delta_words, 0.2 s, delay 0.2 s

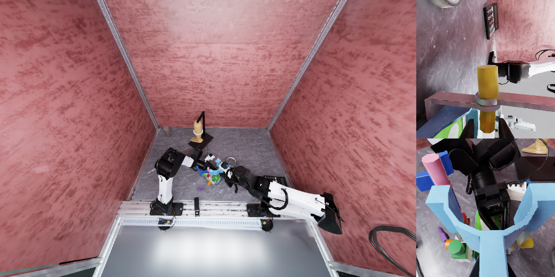R 93 696 302, -66 54 52, 60 -3 80, 14. L 60 804 365, 92 19 -34, 15 -98 -14, 24. Camera 873, 1 77 64, 100 -1 0

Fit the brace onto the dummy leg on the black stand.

R close 14 L left 23 up 7 away 9 tipaway 0 close 1
